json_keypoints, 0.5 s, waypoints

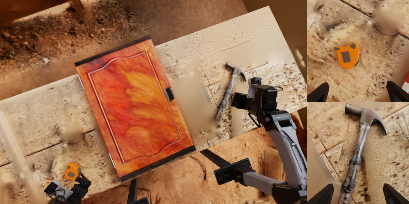R 393 -406 130, 35 -19 -92, -47 -88 1, 78. L 282 457 137, 41 25 -88, 54 -84 1, 92. Camera 490 54 917, 2 -7 -100, -33 -94 6
{"right": {"points": [351.3, -382.3, 240.2, 415.9, -362.3, 129.6, 369.9, -448.8, 130.5]}, "left": {"points": [233.3, 427.4, 242.2, 312.4, 409.9, 137.4, 251.9, 504.2, 135.9]}}

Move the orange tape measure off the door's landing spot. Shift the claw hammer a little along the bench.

{"right": {"points": [391.5, -401.5, 207.0, 461.1, -397.9, 98.5, 402.1, -471.6, 99.3]}, "left": {"points": [243.8, 453.1, 205.6, 327.4, 452.0, 102.9, 252.8, 535.5, 102.4]}}
